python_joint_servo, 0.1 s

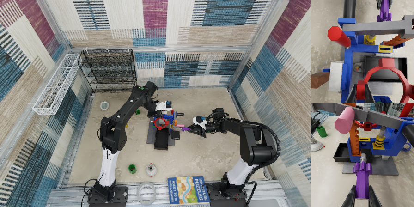R joints -2 99 51 -26 -68 -73, 314 -157 108, 13 93 -36, 99 -14 -1, 18. L joints -27 125 120 -72 29 65, 383 15 159, -6 -52 -85, -99 11 1, 10. Camera -112 48 915, 62 0 -79, -3 -100 -2
right.servo_j([-0.037, 1.727, 0.888, -0.451, -1.195, -1.283])
right.gripper.move(0.018)
left.servo_j([-0.480, 2.185, 2.103, -1.261, 0.515, 1.141])
left.gripper.move(0.010)

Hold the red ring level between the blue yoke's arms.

right.gripper.move(0.000)
left.servo_j([-0.483, 2.165, 2.055, -1.225, 0.526, 1.150])
left.gripper.move(0.000)
